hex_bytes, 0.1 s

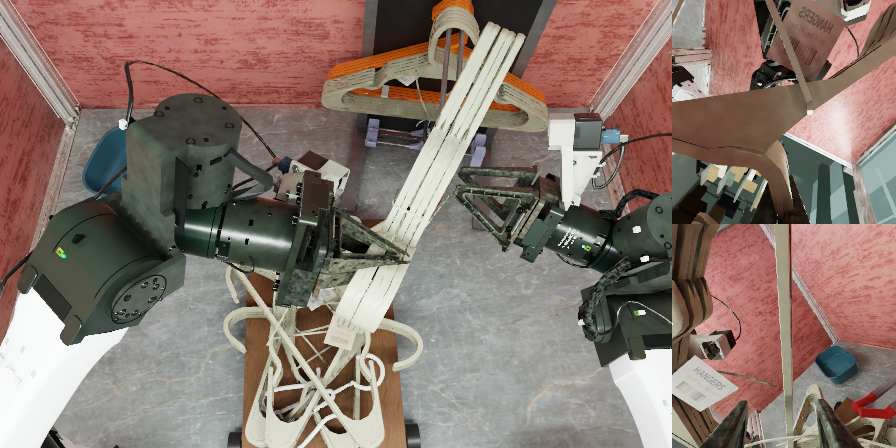R 147 484 291, -90 -7 43, 31 58 75, 51. L 49 408 171, 97 23 -11, 25 -89 37, 7. Camera 913, 1 89 45, 100 -1 0

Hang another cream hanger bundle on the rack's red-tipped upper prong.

7FB80684C800800800747800800800800800800FFF
